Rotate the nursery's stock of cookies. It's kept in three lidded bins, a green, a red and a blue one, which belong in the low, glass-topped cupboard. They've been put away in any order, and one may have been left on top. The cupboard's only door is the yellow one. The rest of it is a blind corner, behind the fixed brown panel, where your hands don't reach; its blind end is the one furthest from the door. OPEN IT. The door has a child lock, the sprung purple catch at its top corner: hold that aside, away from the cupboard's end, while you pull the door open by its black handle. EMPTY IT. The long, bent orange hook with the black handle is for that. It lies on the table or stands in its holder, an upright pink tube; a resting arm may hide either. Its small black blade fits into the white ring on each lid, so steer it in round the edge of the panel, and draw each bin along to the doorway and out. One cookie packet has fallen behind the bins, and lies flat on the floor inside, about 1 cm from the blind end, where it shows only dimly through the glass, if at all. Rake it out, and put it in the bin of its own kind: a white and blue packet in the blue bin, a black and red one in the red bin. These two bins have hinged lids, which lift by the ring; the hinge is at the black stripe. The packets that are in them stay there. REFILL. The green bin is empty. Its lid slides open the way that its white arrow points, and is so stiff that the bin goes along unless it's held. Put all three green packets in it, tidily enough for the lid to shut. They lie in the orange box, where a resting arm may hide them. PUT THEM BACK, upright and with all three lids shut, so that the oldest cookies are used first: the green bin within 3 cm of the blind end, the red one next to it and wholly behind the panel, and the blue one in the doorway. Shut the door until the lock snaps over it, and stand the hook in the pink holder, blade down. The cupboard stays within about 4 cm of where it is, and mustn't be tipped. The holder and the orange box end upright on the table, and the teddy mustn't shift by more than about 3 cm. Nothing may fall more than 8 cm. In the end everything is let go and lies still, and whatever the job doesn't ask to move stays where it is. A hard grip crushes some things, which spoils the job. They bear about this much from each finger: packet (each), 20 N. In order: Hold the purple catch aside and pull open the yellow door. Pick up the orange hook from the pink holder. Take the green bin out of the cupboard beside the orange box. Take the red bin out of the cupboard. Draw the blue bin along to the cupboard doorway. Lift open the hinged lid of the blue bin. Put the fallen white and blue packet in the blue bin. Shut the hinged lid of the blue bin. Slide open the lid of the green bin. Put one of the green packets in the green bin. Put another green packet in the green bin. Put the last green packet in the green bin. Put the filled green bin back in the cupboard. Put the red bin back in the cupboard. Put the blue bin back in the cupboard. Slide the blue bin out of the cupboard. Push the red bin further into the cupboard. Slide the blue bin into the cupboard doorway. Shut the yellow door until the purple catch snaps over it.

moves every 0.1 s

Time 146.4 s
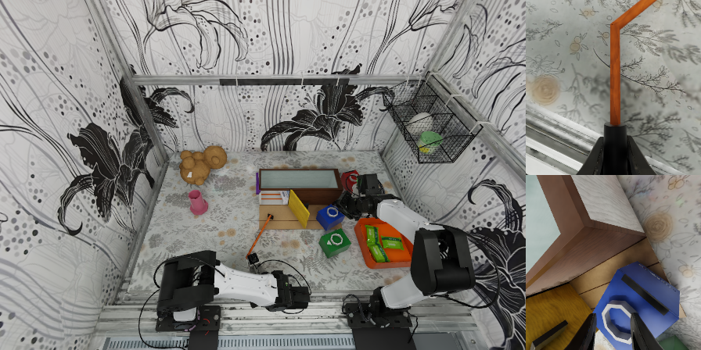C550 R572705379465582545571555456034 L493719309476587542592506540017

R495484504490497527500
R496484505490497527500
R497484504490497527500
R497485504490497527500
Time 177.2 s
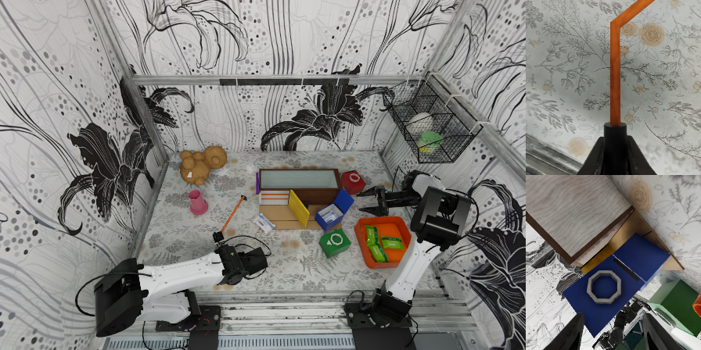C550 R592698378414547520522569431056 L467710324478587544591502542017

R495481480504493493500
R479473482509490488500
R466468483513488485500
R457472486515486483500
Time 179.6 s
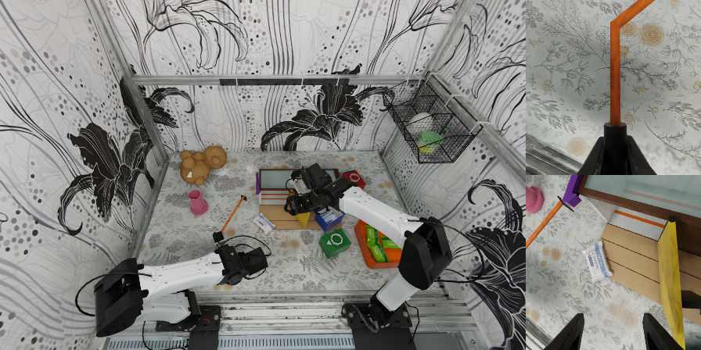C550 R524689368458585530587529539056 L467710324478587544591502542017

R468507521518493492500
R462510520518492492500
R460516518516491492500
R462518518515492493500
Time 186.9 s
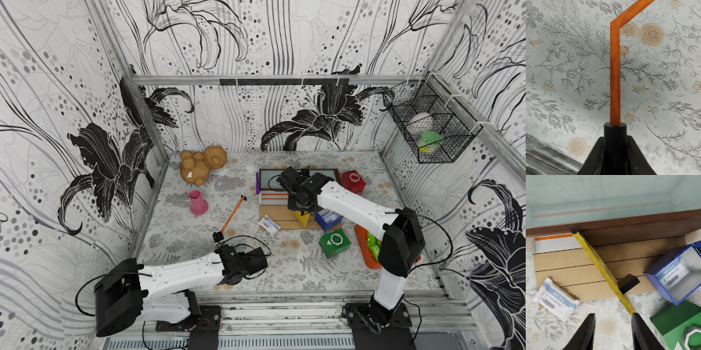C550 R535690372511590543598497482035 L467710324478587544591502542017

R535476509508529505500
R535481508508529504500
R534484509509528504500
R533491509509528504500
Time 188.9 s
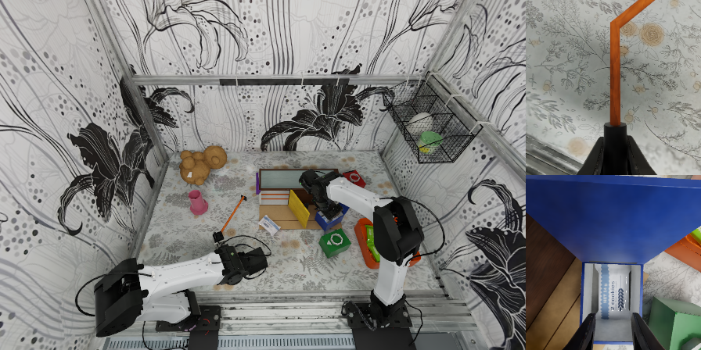C550 R566706374539589522553498415035 L467710324478587544591502542017

R503498505504502498500
R502497506505502498500
R502497506504502498500
R502497506504502498500
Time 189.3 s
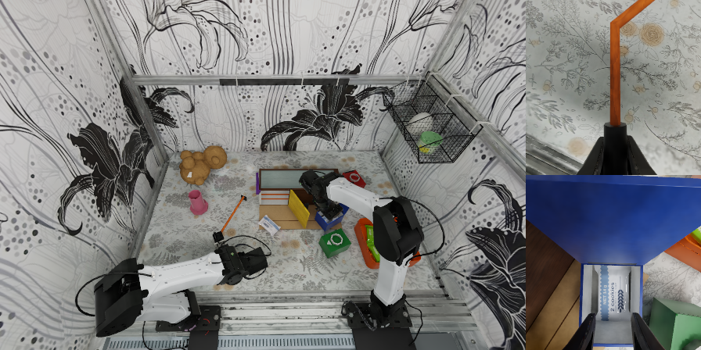C550 R566707374540589522552498415035 L467710324478587544591502542017

R502497504504501498500
R501497504503501499500
R500497502
R499498501
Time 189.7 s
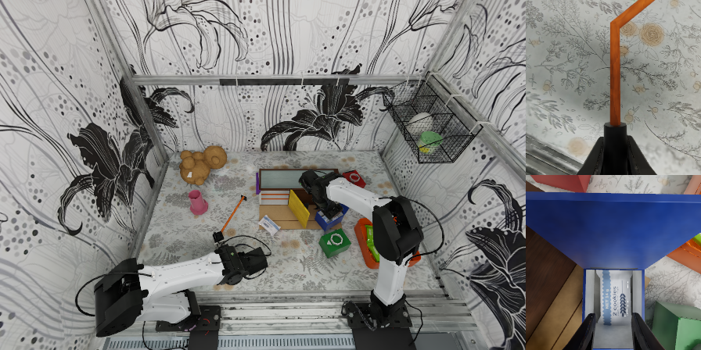C550 R567706375541588524551500414035 L467710324478587544591502542017

R499498500
R499498500
R499498500
R499498500
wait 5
R500492498499499500500
R501485496497498499500
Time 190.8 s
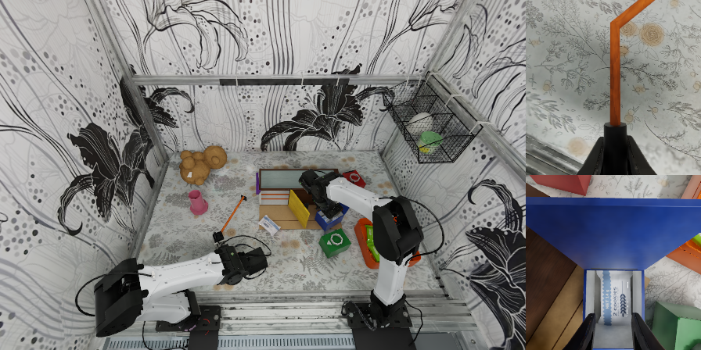C550 R567705375541588524551500414035 L467710324478587544591502542017

R495476497497492499514
R489471498497486500514
R481471499497479501516
R474472499497475502509
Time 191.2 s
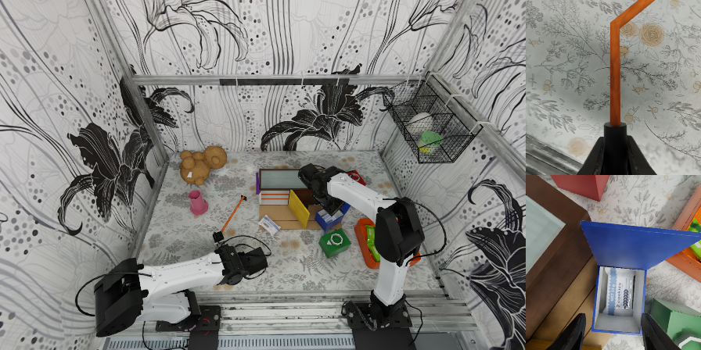C550 R564698377539588528560499420055 L467710324478587544591502542017

R468474498498472503505
R467477498497472503500
R465479497498472503500
R463479498499472503500
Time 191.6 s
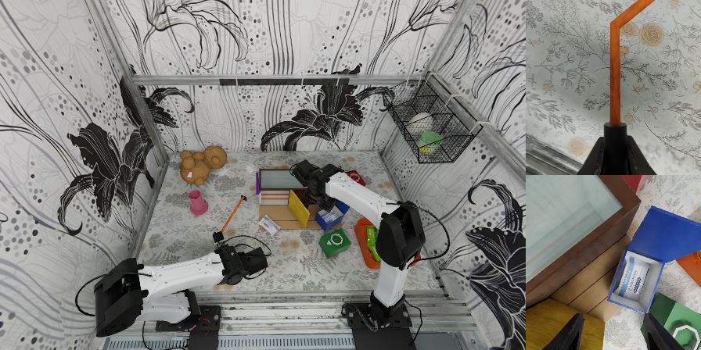C550 R555692377530589535579498438057 L467710324478587544591502542017

R461481497499471503500
R460482498500471504500
R459483498501471505500
R458484498502471506500
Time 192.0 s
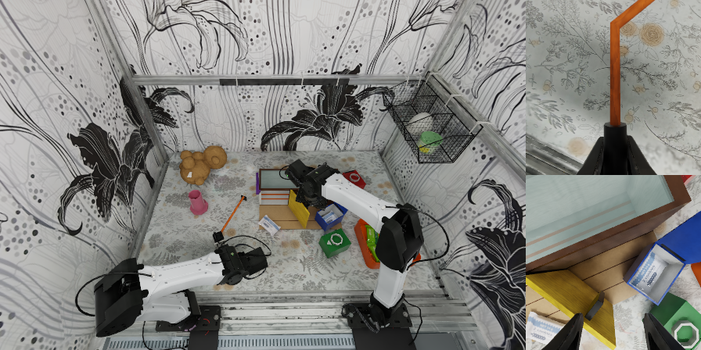C550 R546690376521590538591497458057 L467710324478587544591502542017

R457484499502471506500
R456485500503470507500
R456487500504470507500
R457489500504470507500
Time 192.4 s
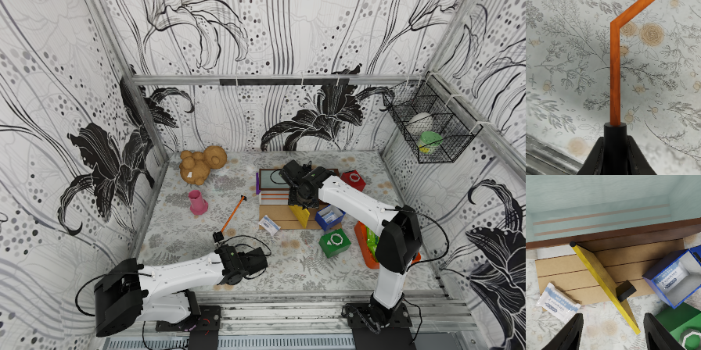C550 R534688375507591542599498487057 L467710324478587544591502542017

R458492499505470507500
R459495499505470506500
R460501498506470506500
R461505497506470506500
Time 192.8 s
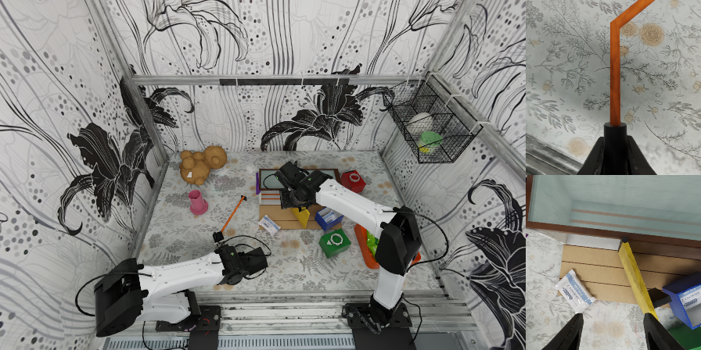C550 R524689374494590544599501513057 L467710324478587544591502542017

R461510497506470506500
R460510498507469506500
R459513498508469507500
R458518498509469507500
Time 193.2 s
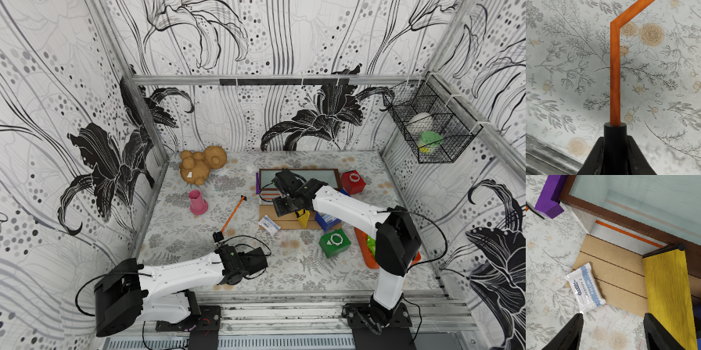C550 R517696373481589543592501539057 L467710324478587544591502542017

R460523496508471506500
R462524497508473506500
R466521498507478506500
R472523497505482504500
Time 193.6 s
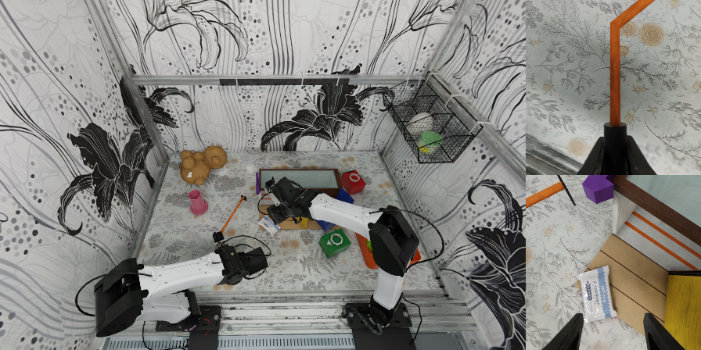C550 R510703371471586542582500557057 L467710324478587544591502542017

R477521496503486503500
R480519495502488503500
R483518495501490503500
R486517495500491503500
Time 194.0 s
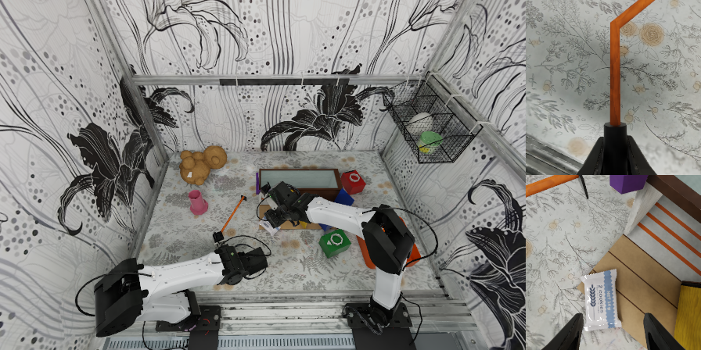C550 R508707371468585541577498563057 L467710324478587544591502542017

R487516494500492503500
R487515494500492502500
R487515494499492502500
R487516494499493502500
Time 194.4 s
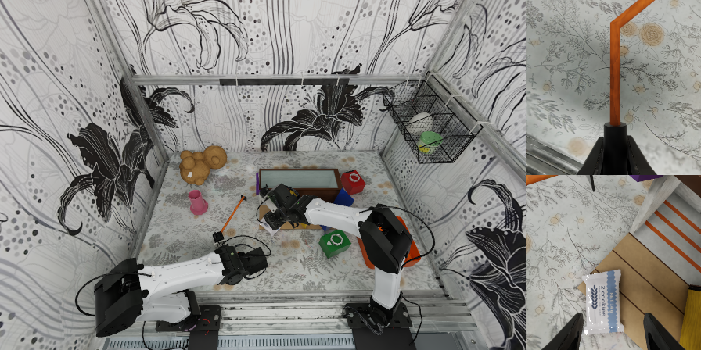C550 R506710370467586540575497566057 L467710324478587544591502542017

R488513494499494503500
R489510494499495503500
R490508495499495503500
R490508495500495503500
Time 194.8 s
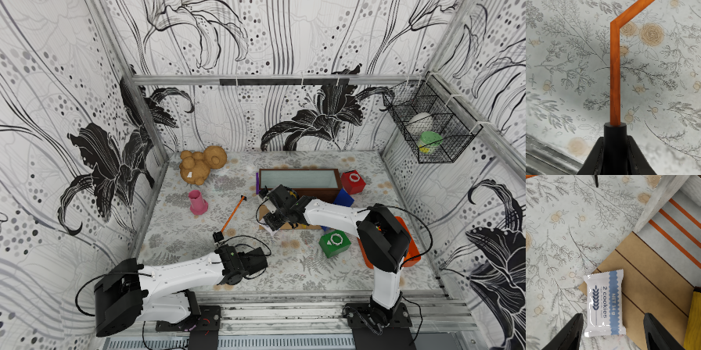C550 R506711370467586539574498567057 L467710324478587544591502542017

R491508495500495503500
R491508495499496503500
R492506496499497502500
R494503498
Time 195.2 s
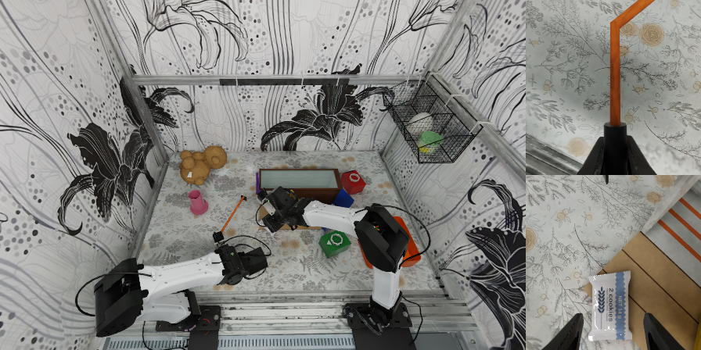C550 R504713369464585538572499570057 L467710324478587544591502542017

R497501499
hold
hold
hold
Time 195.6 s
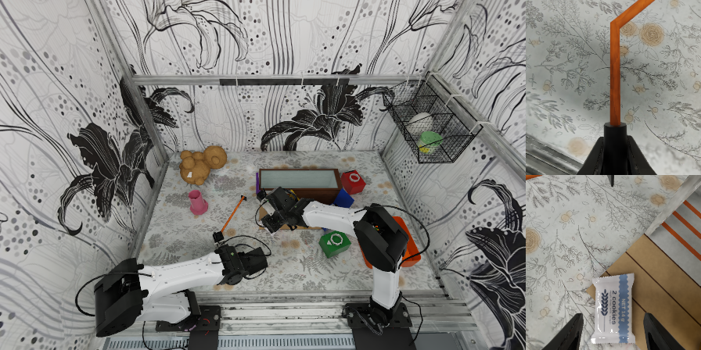C550 R503713369463585538571500570057 L467710324478587544591502542017

hold
R499503502501500501500
R497507503
R497516503
R497524503
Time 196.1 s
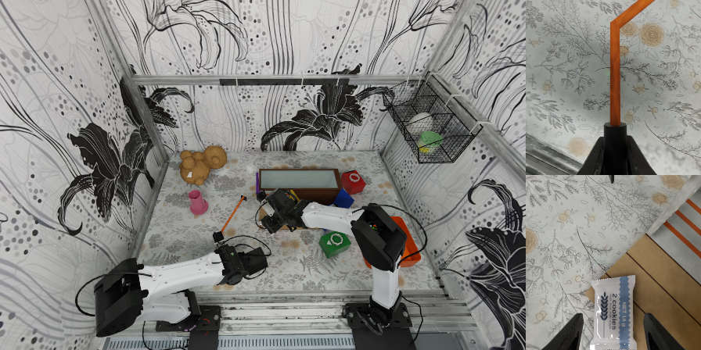C550 R503716369463585538571500570057 L467710324478587544591502542017

R499526501
R500523501
R499513502501500501500
R498507502
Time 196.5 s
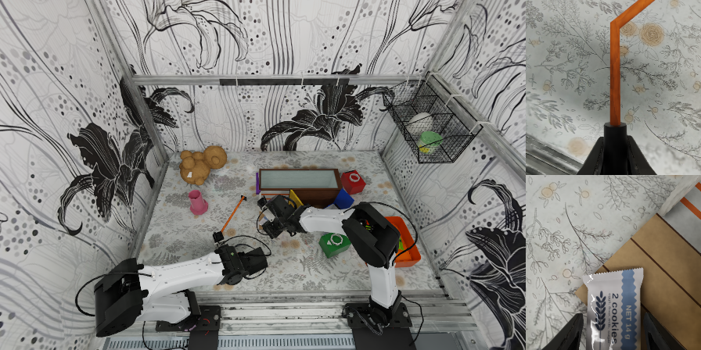C550 R504724368464585537571500570057 L467710324478587544591502542017

R498502503
R499501502
R499500501500500500495
R499501501500500500495
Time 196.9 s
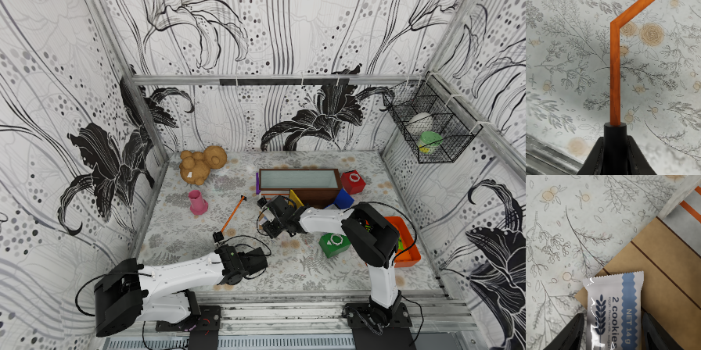C550 R504724369463585538571500570054 L467710324478587544591502542017

R500501501499500499495
R500501501500500500495
R499499501500500500495
R499498501500500500495
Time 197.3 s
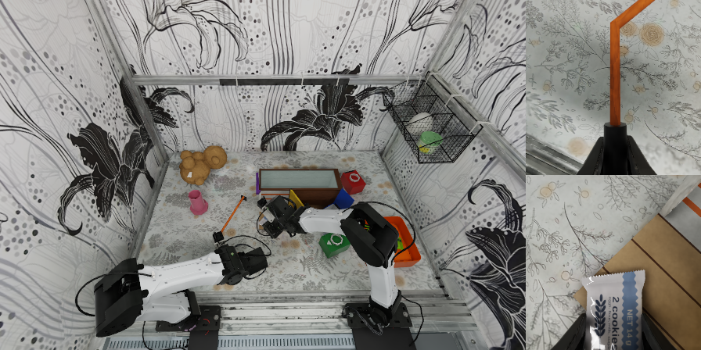C550 R504725368463585537571500570047 L467710324478587544591502542017

R499498501500500500495
R499498501500500500495
R499498501500500500495
R499498501500500500495
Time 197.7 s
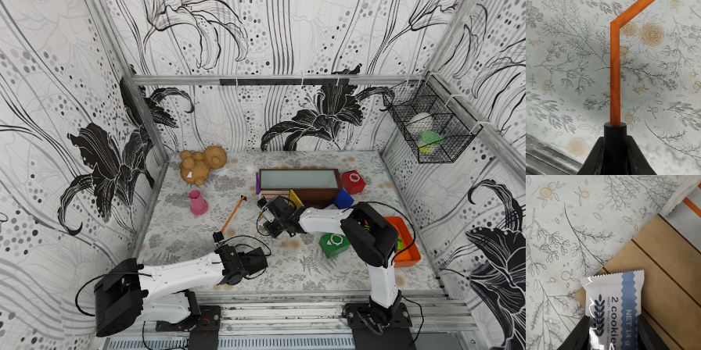C550 R504725369463585537571500570041 L467710324478587544591502542017

R499498501500500500495
R500499501500500500495
R500500500500500500495
R500500500500500500495
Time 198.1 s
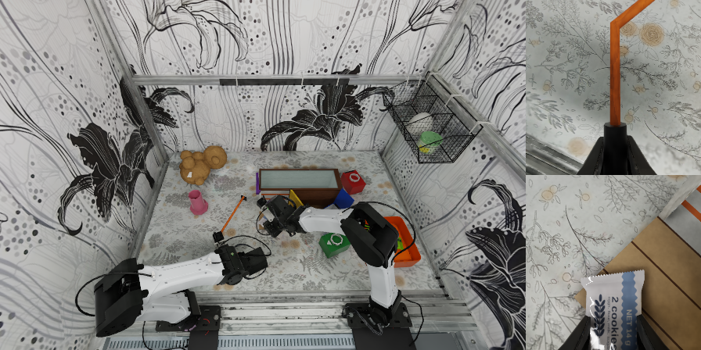C550 R503724369463585537571500570040 L467710324478587544591502542017

R500500500500500500508
hold
R502497499499500499500
R504494497498500498500
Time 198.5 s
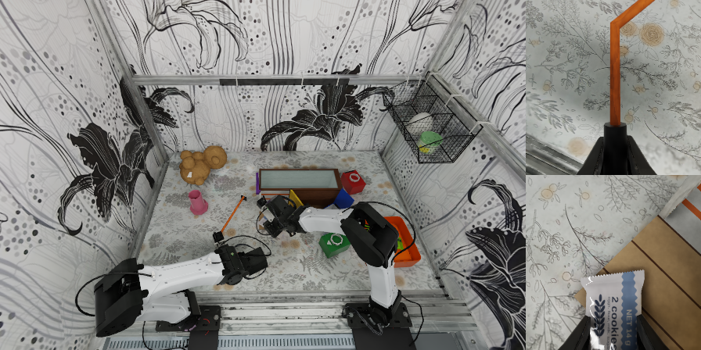C550 R504724368464586537571500570040 L467710324478587544591502542017

R502481499499500499500
R499468501501500501500
R498469502502500502500
R499473502503500503500
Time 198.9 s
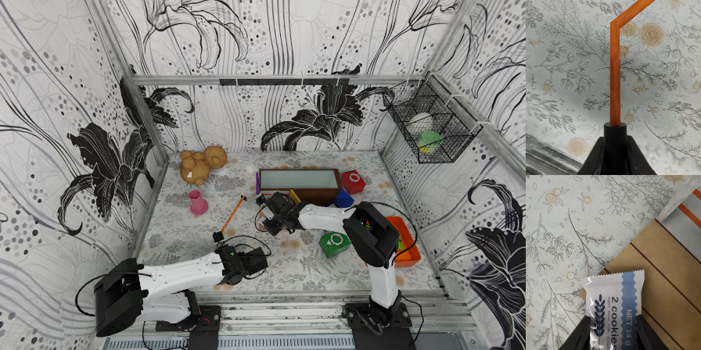C550 R504722369465587535571500570040 L467710324478587544591502542017

R500479501503500503500
R501483500502500502500
R501484500502500502500
R500484501502500502500
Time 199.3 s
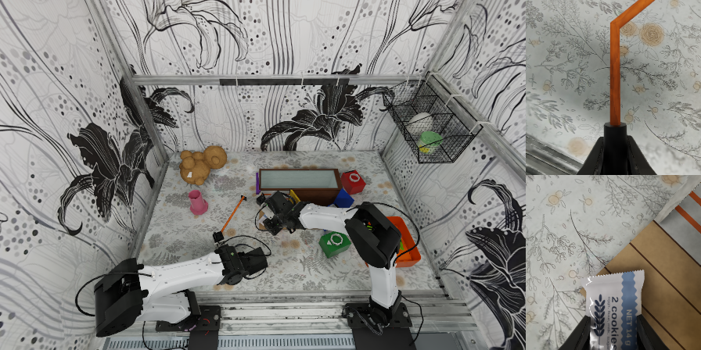C550 R504719368465587536571500571040 L467710324478587544591502542017

R499485502503500503500
R499490501
R500496501
hold
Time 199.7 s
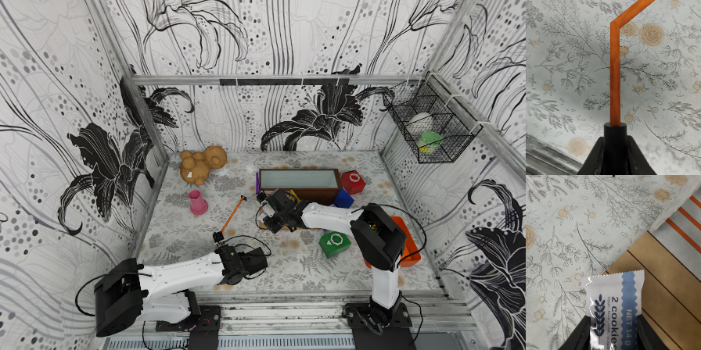C550 R503715369463585537571500571040 L467710324478587544591502542017

R501503500
R500503500
R500503499
R501504499
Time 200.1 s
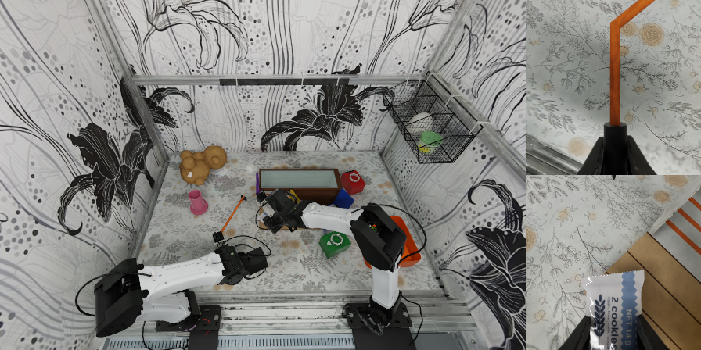C550 R503716369463585538571500571040 L467710324478587544591502542017

R501504499
R501503500
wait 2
R506497500498505499500
R513494499497509497500
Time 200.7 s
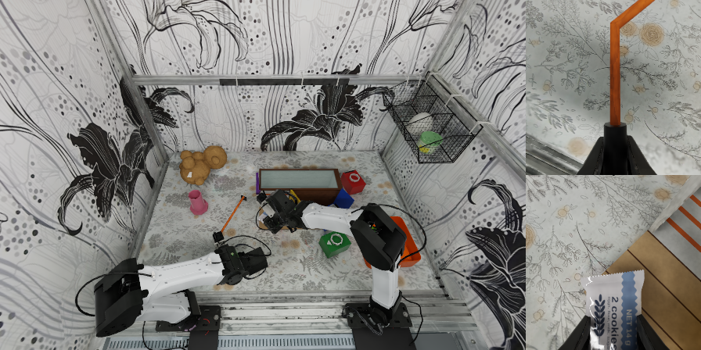C550 R504716369463585537571500570040 L467710324478587544591502542017

R524480500497517497500
R531464501498523498500
R535450504500528500500
R536444506501530501500
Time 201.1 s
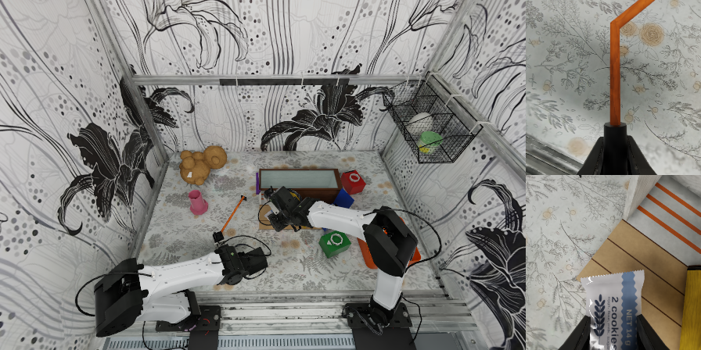C550 R511707368471586542583500556040 L467710324478587544591502542017

R537449508501531501500
R540457507500531500500
R542466505499531499500
R542469503499531499500
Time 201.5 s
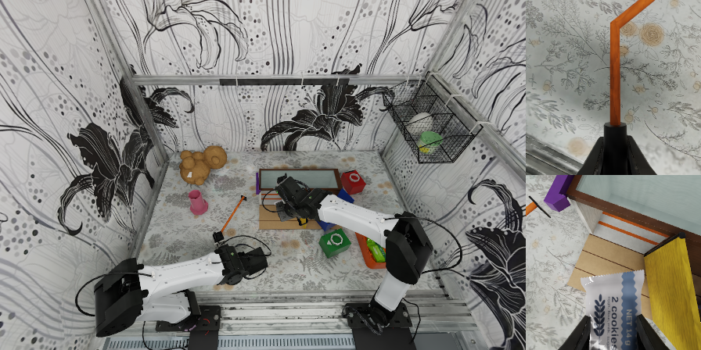C550 R519694370482585549595502533040 L467710324478587544591502542017

R542473503499532499500
R542475503499532499500
R542479503499532500500
R543482503499531500500
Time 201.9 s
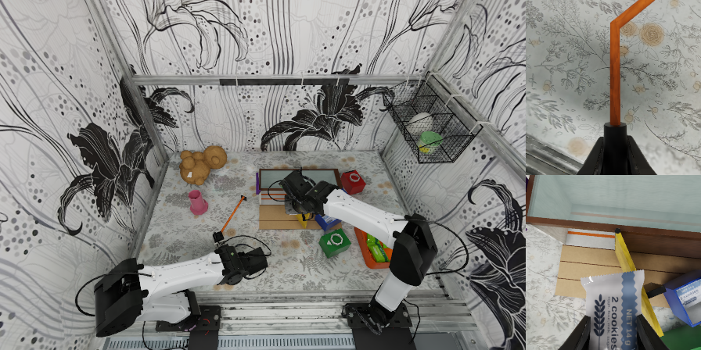C550 R529689371495586551600502505040 L467710324478587544591502542017

R543486503499531499500
R542487503499531499500
R541490503500531499500
R540495503499531499500
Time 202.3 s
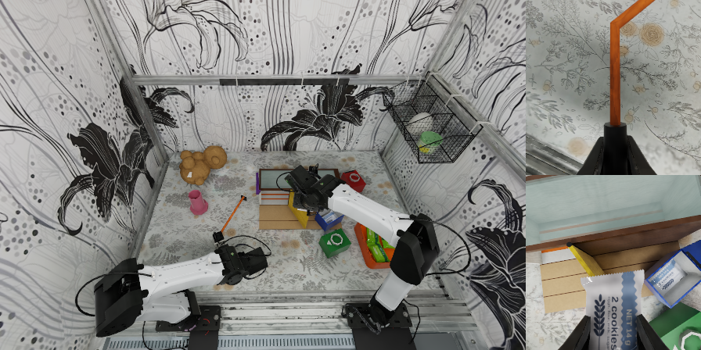C550 R539686373508587549597504478040 L467710324478587544591502542017

R540502503499531498500
R539506504499530498500
R537513505499530498500
R536518505498530497500
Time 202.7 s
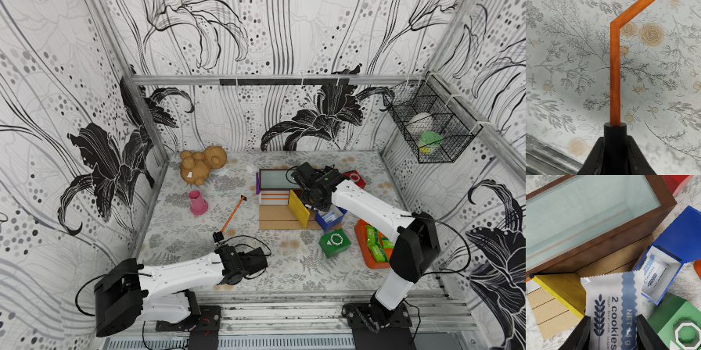C550 R548687375518587546588507452040 L467710324478587544591502542017

R535524504498530497500
R535529502498530497500
R533531500497529496500
R531533498497526496500
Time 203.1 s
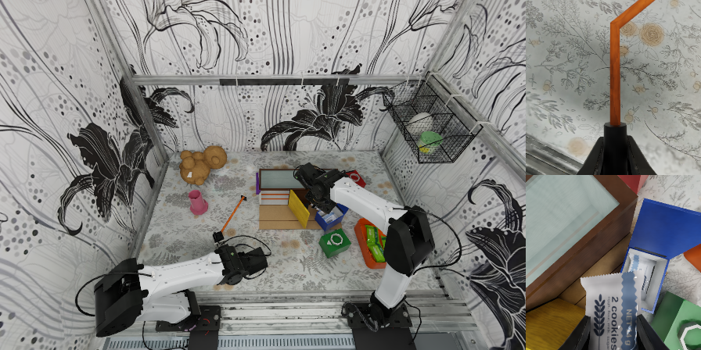C550 R556694376528588538572508431040 L467710324478587544591502542017

R527530498497522495500
R524526496497517495500
R521520497498514494500
R519518497497511494500
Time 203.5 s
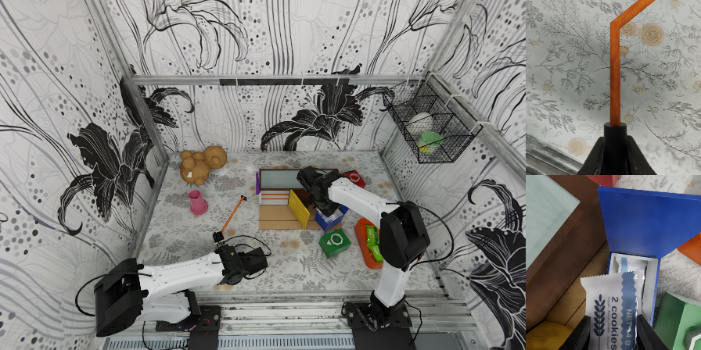C550 R561700376532589532561507421040 L467710324478587544591502542017

R517516497497509494500
R517516497497508494500
R517515496496508493500
R516515496496507493500
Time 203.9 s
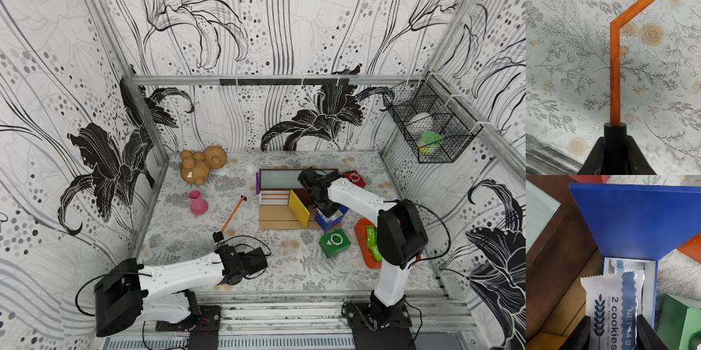C550 R562703376534589530556506417040 L467710324478587544591502542017

R516515496496507493500
R515511495497506494500
R514509495497505494500
R513507495497504493500
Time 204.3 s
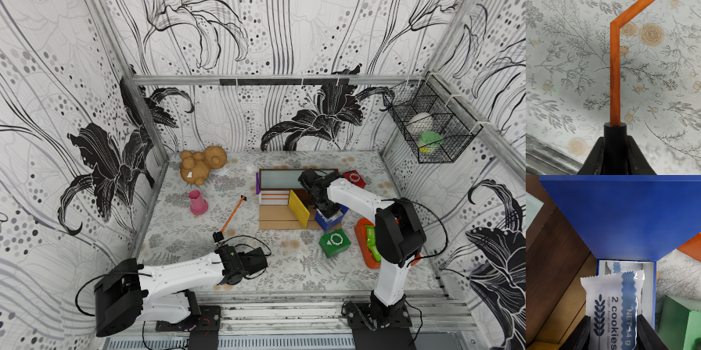C550 R563705376535589528553506416040 L467710324478587544591502542017

R512506496497503493500
R512506496497503493500
R512507496496502493500
R511505495496502494500
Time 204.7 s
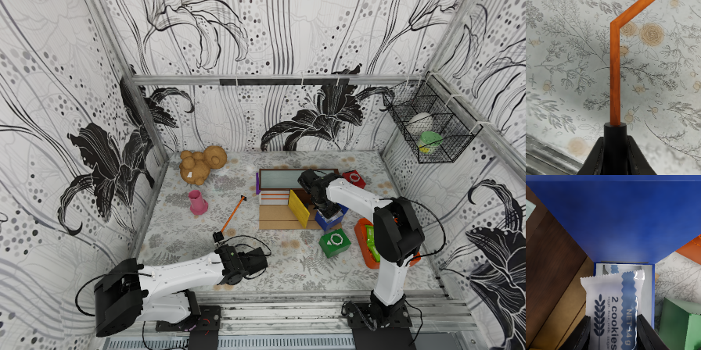C550 R565706376538588527552503415040 L467710324478587544591502542017

R508502496497501496500
R505499497
R502499498
hold
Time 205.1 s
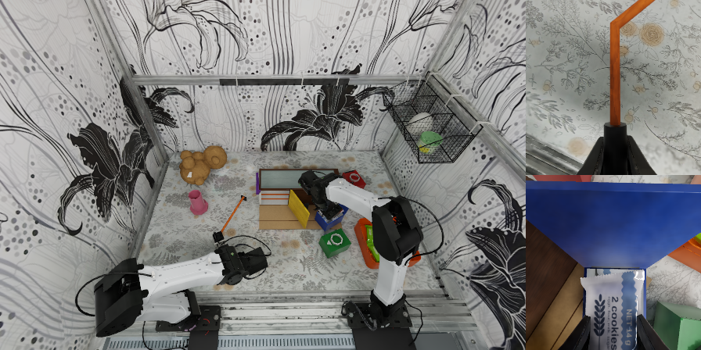C550 R567707375541588525552500414040 L467710324478587544591502542017

hold
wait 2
R499501501501501501500
R500503502501503501500
R500507502502504500500
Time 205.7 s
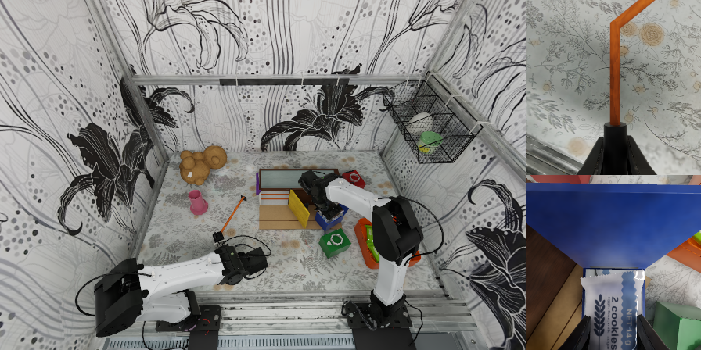C550 R567707375541588524550500414040 L467710324478587544591502542017

R501511503502505500500
R500513503501503500500
R500515502
R500512501
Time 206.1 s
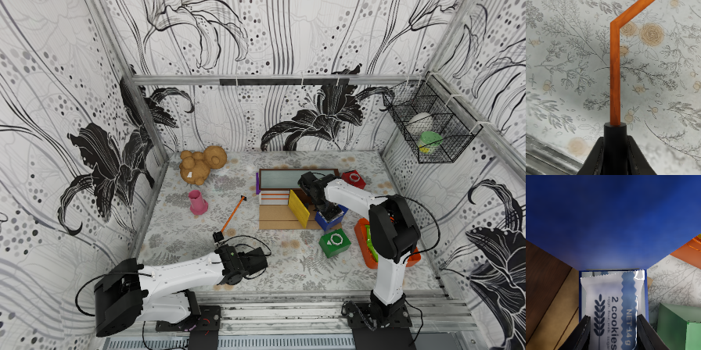C550 R567710375542587523548500412040 L467710324478587544591502542017

R500510500
R499506501
R499505502
R499504502500500500514
